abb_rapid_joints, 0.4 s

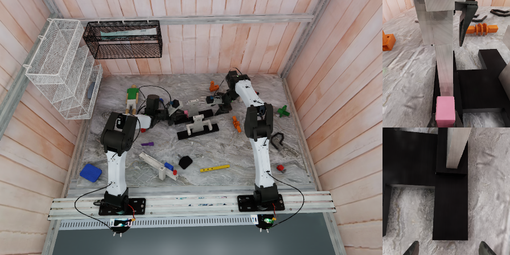R joints 8 146 131 -73 -35 -97, 479 -136 40, -6 57 -82, 97 24 10, 58. L joints -16 127 71 22 56 32, 445 28 56, 21 -92 -32, -98 -21 -4, 14. Camera -148 -5 966, 49 0 -87, -2 -100 -1
T_ROB_R: MoveAbsJ [8.1,145.8,130.9,-72.8,-34.8,-96.7], vmax, fine, tool0;
T_ROB_R: g_MoveTo 58.5;
T_ROB_L: MoveAbsJ [-16.3,126.8,70.9,22.3,55.7,31.8], vmax, fine, tool0;
T_ROB_L: g_MoveTo 13.6;

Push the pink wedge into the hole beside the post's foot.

T_ROB_R: g_MoveTo 58.1;
T_ROB_L: MoveAbsJ [-16.6,126.5,70.6,21.1,54.7,31.5], vmax, fine, tool0;
T_ROB_L: g_MoveTo 0.0;
